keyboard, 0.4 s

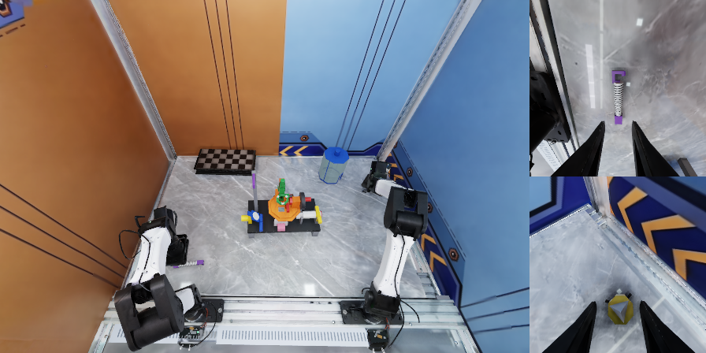R 538 870 665, 43 73 53, 77 1 -64, 56. L -310 821 293, 2 100 1, -9 -1 100, 36. Camera 897, -1 77 64, 100 1 0

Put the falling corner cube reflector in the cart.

R> r1
